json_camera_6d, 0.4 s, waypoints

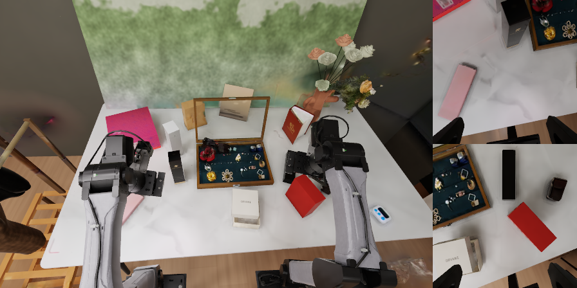R 294 86 696, 11 26 96, 96 23 -18, 91. L -214 120 651, 5 22 97, 99 9 -7, 90. Camera 879, 2 -63 -78
{"right": {"position": [0.294, 0.086, 0.696], "rotation": [0.267, -0.938, 0.220, 0.957, 0.231, -0.176], "gripper": 0.091}, "left": {"position": [-0.214, 0.120, 0.651], "rotation": [0.104, -0.971, 0.213, 0.993, 0.092, -0.069], "gripper": 0.090}}

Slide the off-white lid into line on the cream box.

{"right": {"position": [0.293, 0.085, 0.696], "rotation": [0.266, -0.939, 0.217, 0.958, 0.231, -0.171], "gripper": 0.092}, "left": {"position": [-0.221, 0.127, 0.651], "rotation": [0.102, -0.966, 0.237, 0.995, 0.098, -0.030], "gripper": 0.091}}
